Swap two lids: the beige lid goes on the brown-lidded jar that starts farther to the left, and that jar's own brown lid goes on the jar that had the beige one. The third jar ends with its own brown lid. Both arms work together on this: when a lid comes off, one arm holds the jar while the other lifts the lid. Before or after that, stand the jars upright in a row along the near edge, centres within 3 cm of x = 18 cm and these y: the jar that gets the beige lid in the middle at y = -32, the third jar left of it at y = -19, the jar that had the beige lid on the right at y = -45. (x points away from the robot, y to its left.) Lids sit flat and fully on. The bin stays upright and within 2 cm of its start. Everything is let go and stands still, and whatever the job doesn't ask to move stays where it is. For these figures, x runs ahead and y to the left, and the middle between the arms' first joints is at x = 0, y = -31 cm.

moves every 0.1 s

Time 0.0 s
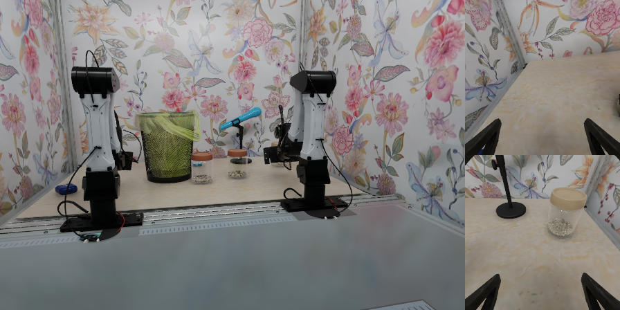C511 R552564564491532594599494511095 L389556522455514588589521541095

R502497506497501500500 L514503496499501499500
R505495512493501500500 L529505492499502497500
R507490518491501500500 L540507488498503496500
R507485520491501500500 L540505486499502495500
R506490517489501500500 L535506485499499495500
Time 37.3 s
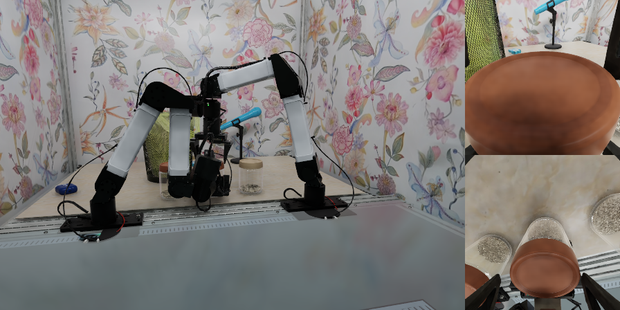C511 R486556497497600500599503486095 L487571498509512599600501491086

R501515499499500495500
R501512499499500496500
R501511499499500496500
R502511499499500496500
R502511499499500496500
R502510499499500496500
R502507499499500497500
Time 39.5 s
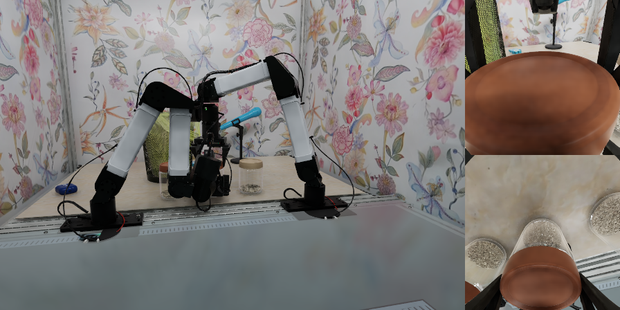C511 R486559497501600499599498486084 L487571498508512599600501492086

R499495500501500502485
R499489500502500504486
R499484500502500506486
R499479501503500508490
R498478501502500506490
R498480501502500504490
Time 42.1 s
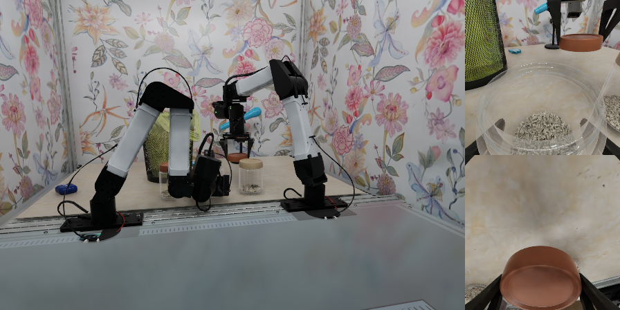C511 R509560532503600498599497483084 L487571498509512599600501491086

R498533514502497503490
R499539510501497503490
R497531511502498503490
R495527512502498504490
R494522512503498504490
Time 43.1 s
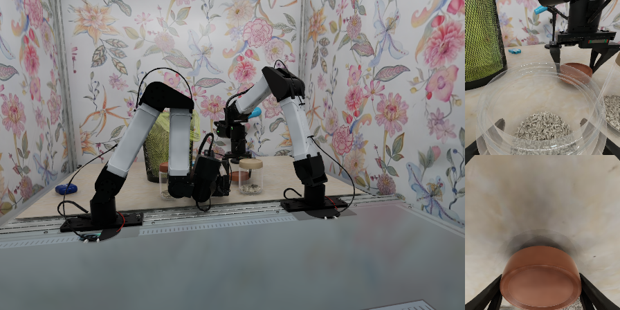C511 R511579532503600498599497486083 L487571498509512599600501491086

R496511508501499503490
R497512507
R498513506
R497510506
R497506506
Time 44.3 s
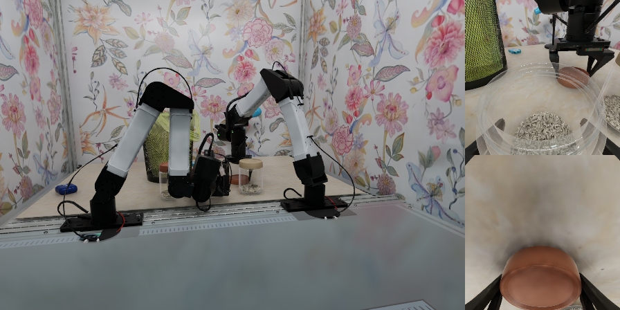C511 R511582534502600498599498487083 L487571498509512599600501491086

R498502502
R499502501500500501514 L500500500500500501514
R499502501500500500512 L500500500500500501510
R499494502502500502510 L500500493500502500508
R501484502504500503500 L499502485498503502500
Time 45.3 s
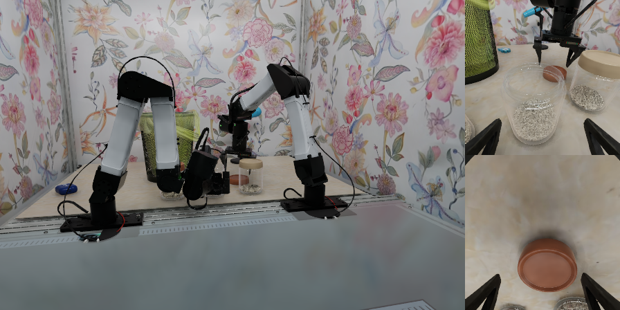C511 R509574536494600507599507487095 L489565483522513597598494479094

R502435493505500504500 L495489477498501509500
R503428490504500504500 L504473480500499509500
R504425486504501503500 L511462479501499510500
R508429477502501502500 L519460477502500512500
R512434468 L523463478503499515500
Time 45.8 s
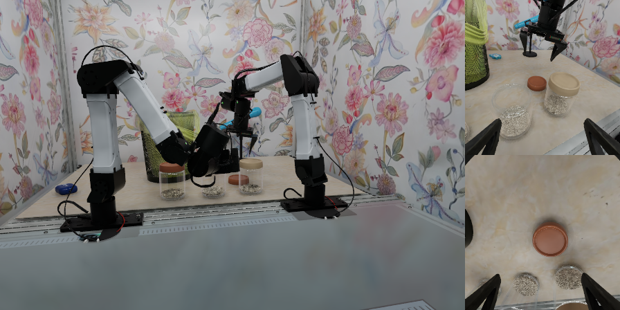C511 R509551534490599511599512488095 L499545473527513596596486475094

R516447463500501501500 L526487487502498518500
R518457460 L528506494502497518500
R518464460 L529522500502497519500
R514474470 L518525501502498517500
R515483469499502501500 L512529509501498512500
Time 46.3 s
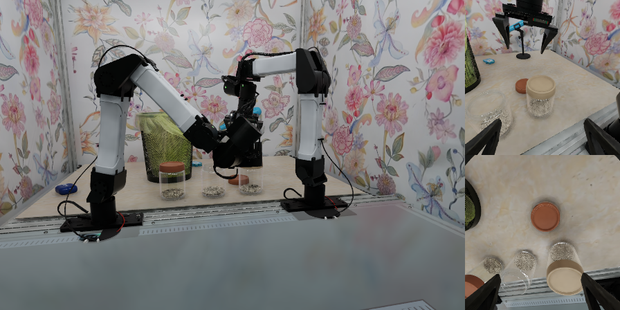C511 R513539523488599511598513489095 L513542470525514596597494475094

R516489466 L510535517500497509500
R518491460 L514544523500497508500
R514488468 L513539517499499508500
R513496472501502503500 L509538517499501507500
R512505475501502503500 L504536517499501505500
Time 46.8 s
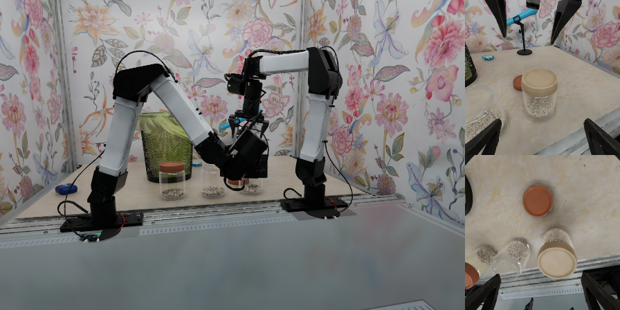C511 R517539512488599510599513488095 L517552477521515597598496479094

R511510474501502502500 L500541520499501505500
R507505480502502504500 L497545519499501508500
R502499489503502505500 L498536513499502507500
R502500493503502505500 L499530510499502506500
R500500494503502505500 L498528508499502506500
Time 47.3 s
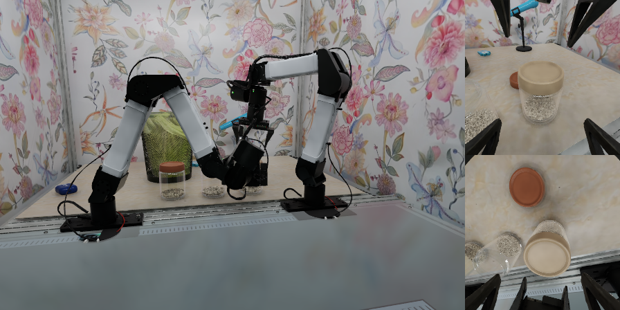C511 R520544506489599508598512488095 L517559483521515597598494479094

R501501493503501504500 L496531509499501507500
R500500493503501504500 L495532508499501509500
R500499495503501504500 L495531507499501509500
R500498495503501504500 L494529506499501509500
R500498496503501504500 L494529507499501508500
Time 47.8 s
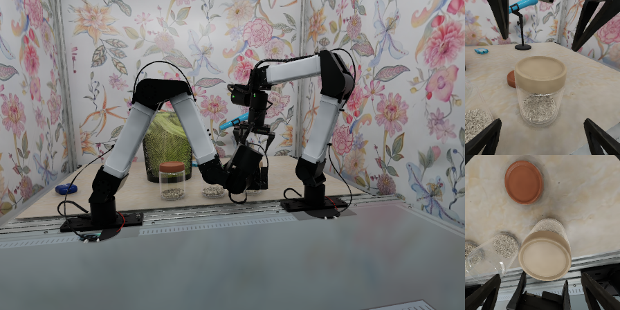C511 R521548504488599509598513488095 L518563485522515596598494479094

R501498495503501504500 L493529507499501509500
R501497496503501504500 L493528506499501509500
R500495497503501503500 L493525503499501509500
R500493498503501503500 L494523502498501509500
R500492498502501503500 L494523501498500509500
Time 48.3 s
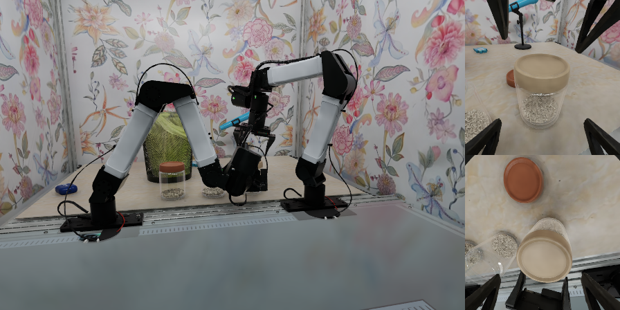C511 R521549503487599509598514488095 L518565486522514596598494479094

R500492499502501503500 L493523501498500509500
R501492498502501503500 L493523501498500509500
R501493499502501503500 L494520501499500508500
R500495499 L495514501499500506500
R500498499 L496508500499500504500
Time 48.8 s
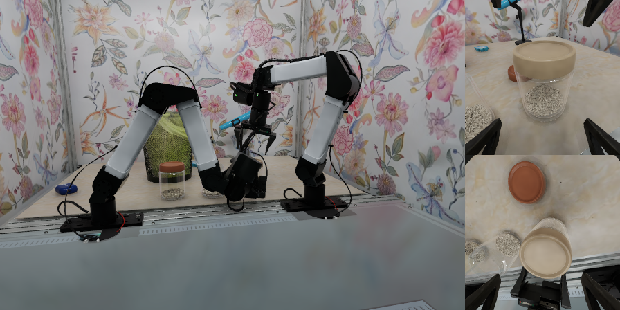C511 R521547503484598511598517487095 L517570487521517596598500479094

L498502500
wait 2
L500497500
L500497500
L500497500
L501497500
L501497500
L501497500
L501497500
L501497500
L501497500
L501497500
L501498500
L501498500
L501498500
L501498500
R499510501498500496500 L506497508501498499500
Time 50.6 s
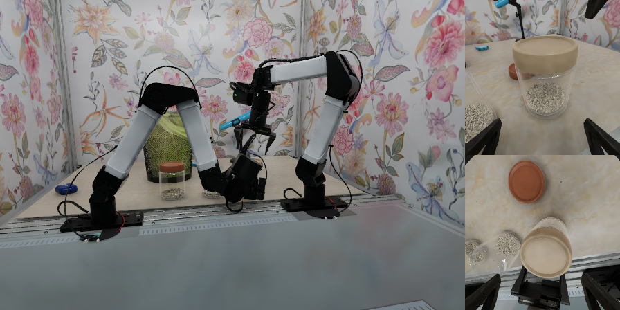C511 R521547503484598511598517487095 L516571487521518596598503478094

R498519502495500493500 L512496516502497498500
R498527502493500490500 L514497525503495498500
R499527502493500490500 L512504528504495501500
R499519501495500493500 L506512519503496504500
R500515501497500495500 L504513516502497504500
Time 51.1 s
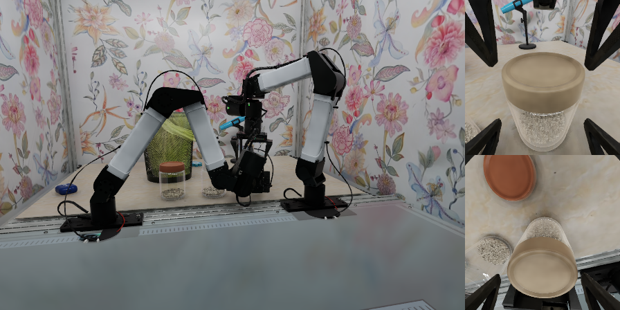C511 R520556503497600502599503487095 L520569496515515598599499485094

R500513501497500495500 L505510514502498503500
R500512500497500495500 L506508514502497502500
R500509500498500497500 L504510514502497502500
R500504501 L502511511501498503500
L501511509501498503500
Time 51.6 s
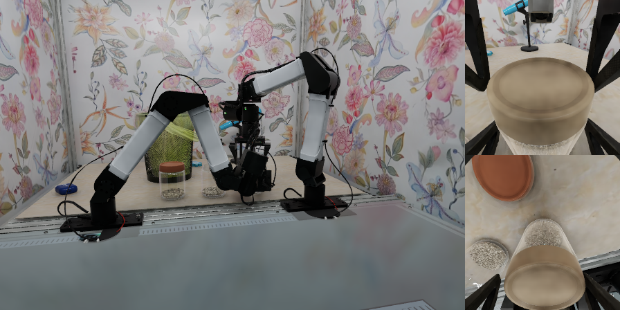C511 R520559503500600499599500487095 L521568501511513599599499489094

L501510508501499503500
L501511508501499503500
L500512508501499503500
L501512508501499503500
L501511505
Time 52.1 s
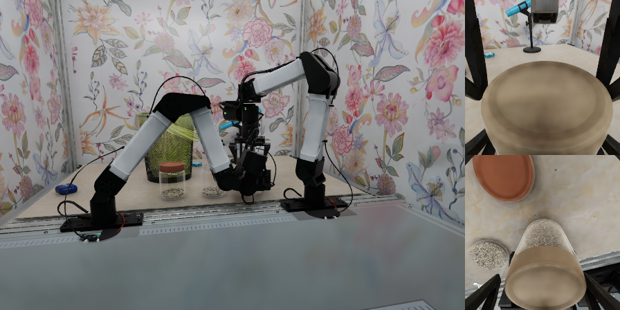C511 R520559503500600499599500487095 L520569504509512599600499491094

L502510503
L502510501
L502511500
L502511500
L502511500
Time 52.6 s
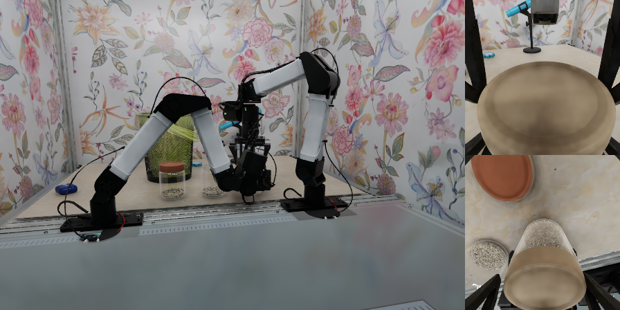C511 R520559503500600499599500487095 L520569504509511599600500491094

L501510500
L501506500
hold
hold
hold
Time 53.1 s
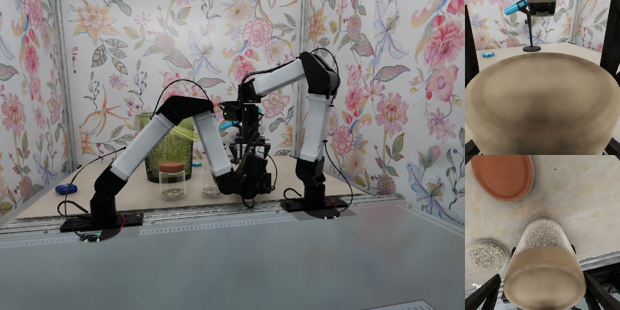C511 R520559503500600499599500487095 L521571504509511599600502491094

hold
hold
R500500500500500500474 L500501500500500500477
R500500500500500499474 L500500500500500500477
R500500500500500500485 L500500500500500500486
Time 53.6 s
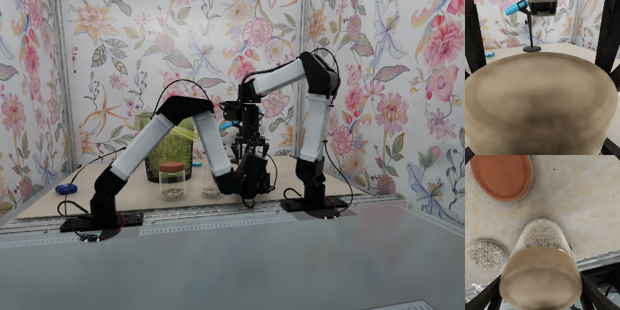C511 R520559503501600499599499487084 L521571504509511599600502491086

R500500500500500500486 L500500500500500500486
R500500500500500500486 L500500500500500500486
R499495500502500502490
R499489500504500505490
R500484500505500507490
R500482500506500507490
R500487500503500504490
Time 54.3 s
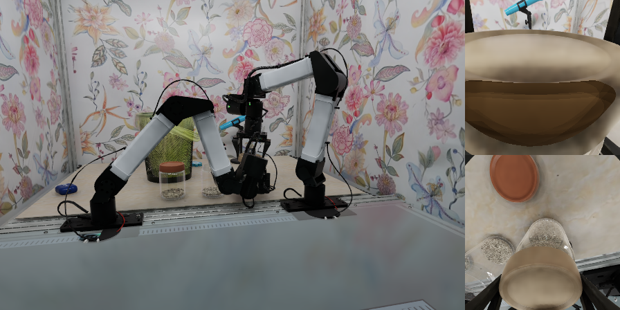C511 R520554503493600505599507487084 L521571504509511599600502491086

R501492499500500500490
R498488512
R495480524
R486473532500500500490
R480474531
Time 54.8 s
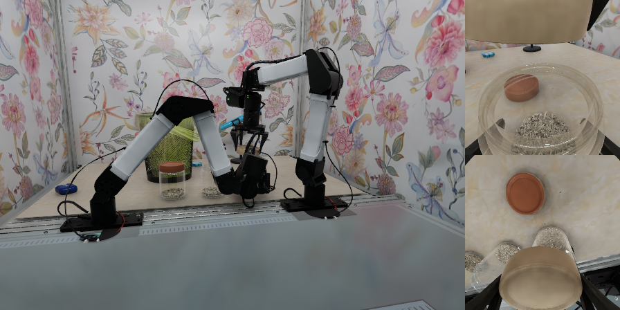C511 R517548512492599507598509484084 L521571504509511599600502491086

R477476526499497501490
R472479511498497500490
R467480498497497500490
R463481489497498500490
R461487479497499501490
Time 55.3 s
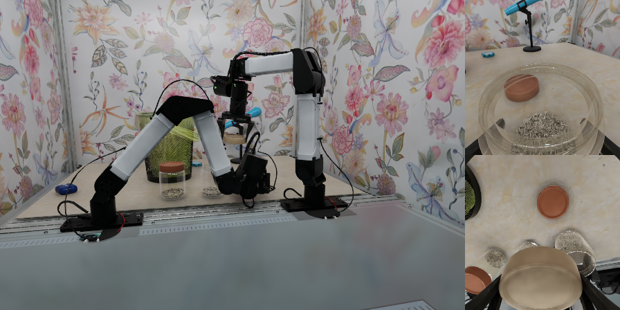C511 R504539516489599508599511489084 L521571504509511599600502491086

R464494474497501500490
R465498471497503500490
R476500480497503500490
R481510481498504500490
R485517481498504501490
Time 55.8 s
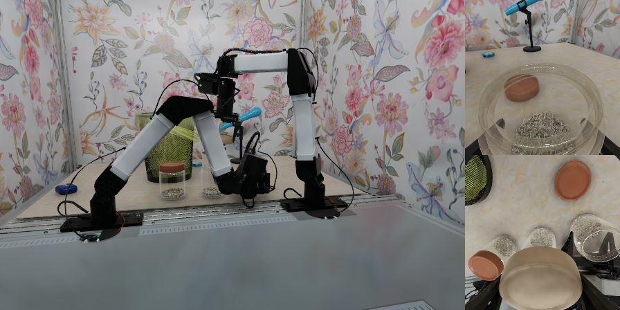C511 R494538507489599506599512489084 L521571504509511599600502491086

R483522479498503501490
R483521479
R485512488500502503490
R488511492500502503490
R490511494500502503490
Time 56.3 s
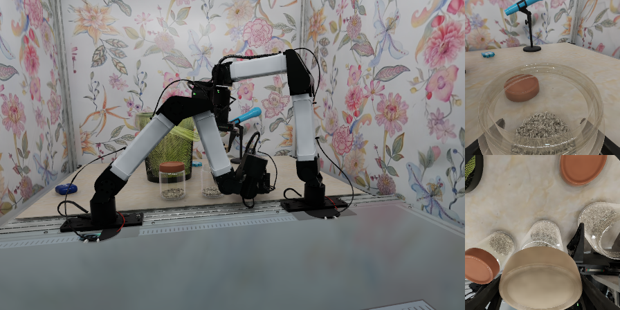C511 R491545500490599504599511488084 L521571504509511599600502491086

R492512493
R493510493
R492507494
R493505494
R493505494
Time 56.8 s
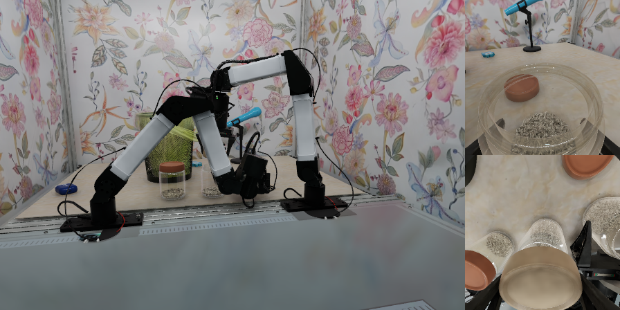C511 R489550497489599504599511487084 L521571504509511599600502491086

R494506494
R495504496
R496501497
R496499498
R497499498
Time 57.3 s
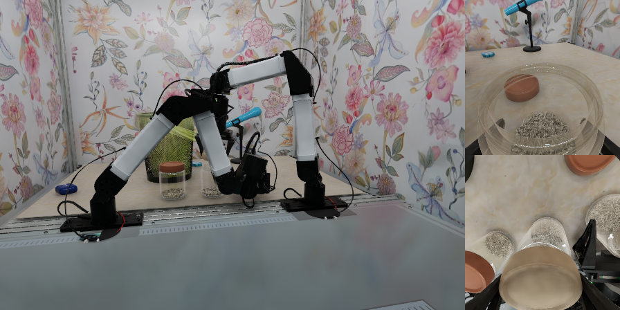C511 R488551497489599504598512486084 L521571504509511599600502491086

R498499498
R498499498
R498499498
R499498499
hold
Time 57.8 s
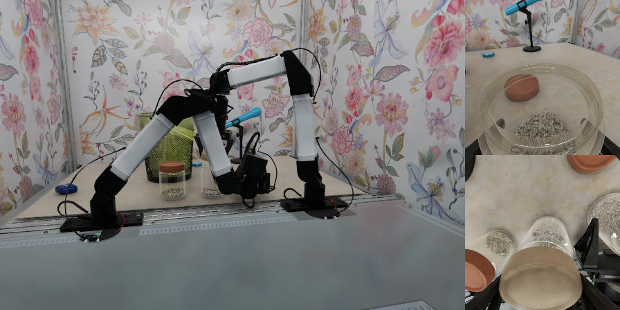C511 R488551496488599504598512487084 L521571504509511599600502491086

hold
hold
R503501499
R506502497
R505501497
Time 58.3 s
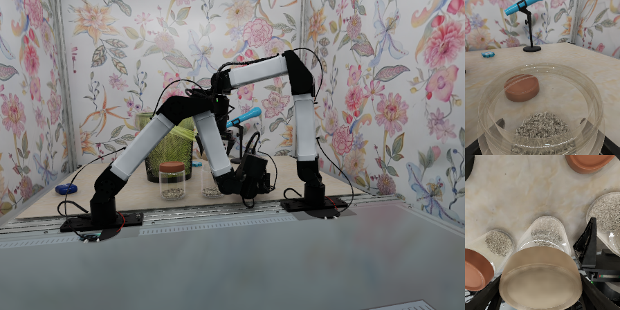C511 R489551496488599504598513486084 L521571504509511599600502491086

R503500498
R500506500499500498490
R499513501499500496490
R499514500499500496490
R500518500498500494490
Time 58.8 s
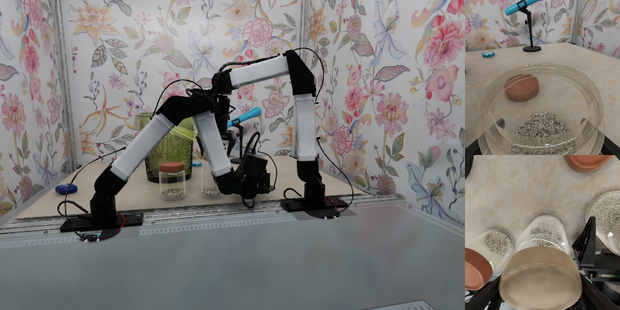C511 R489552495488599504598513486084 L521571504509511599600502491086

R500520500498500493490
R500520501498500493490
R500518501498500494490
R499516501498500494490
R499515501498500494490
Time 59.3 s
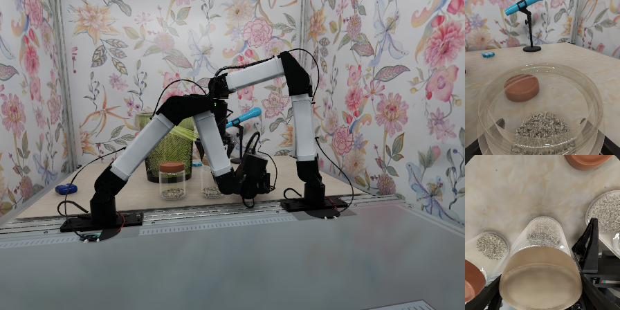C511 R489556495492600502599508486084 L521571504509511599600502491086

R499515501497500493490
R498513501497500492490
R496510502497500492490
R497509501497500493490
R500507500498500494490
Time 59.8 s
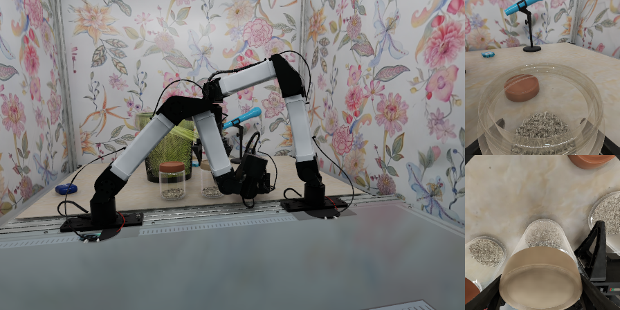C511 R487559496497600501599503486084 L521571504509511599600502491086

R502504500498500496490
R501503500498500496490
R501503500498500496490
R501503500498500497490
R501504500499500497490
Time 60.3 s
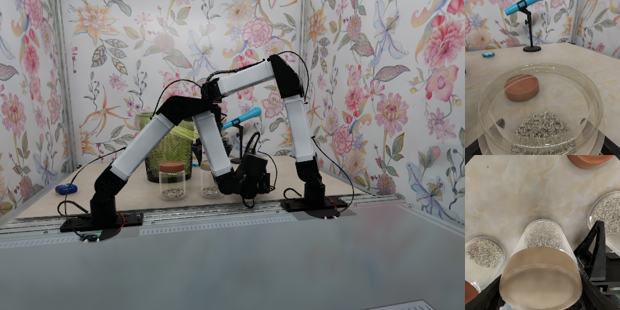C511 R487559496499600500599501486084 L521571504509511599600502491086

R502503500
hold
hold
hold
hold
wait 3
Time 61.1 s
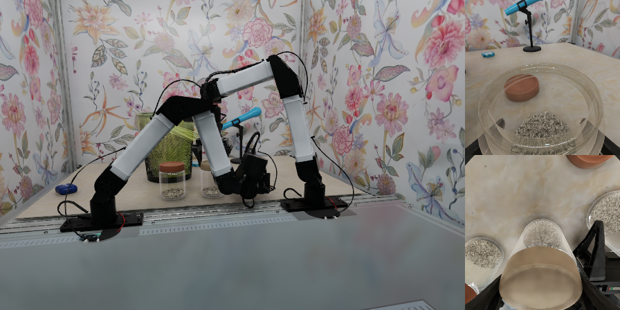C511 R487559496500600500599500486084 L521571504509511599600502491086

R501501499499500499514 L500500500500500500514
R501501499499500499512 L500500500500500500510
R500494499500500502510 L500500493499502500508
R499484500502500506500 L501499486499503500500
R499472500503500510500 L499499475497505500500
